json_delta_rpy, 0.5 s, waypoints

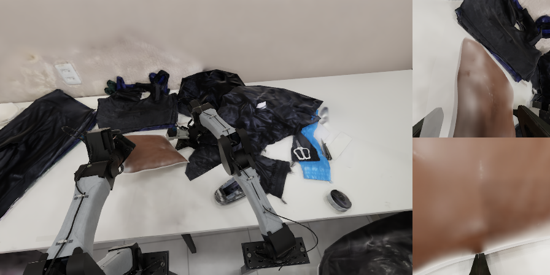R 445 88 13, -25 72 -64, 95 32 -1, 0. L 350 269 186, 72 13 -68, 57 -67 47, 81. Camera -82 -14 837, 57 -3 -82, -9 -100 -3

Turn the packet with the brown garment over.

{"right": {"position": {"x": -3.7, "y": 3.3, "z": -1.7}, "rotation": {"roll": -0.5, "pitch": 0.2, "yaw": 0.7}}, "left": {"position": {"x": 4.5, "y": -11.2, "z": 4.2}, "rotation": {"roll": -1.3, "pitch": -0.6, "yaw": -1.1}, "grip": 0.87}}
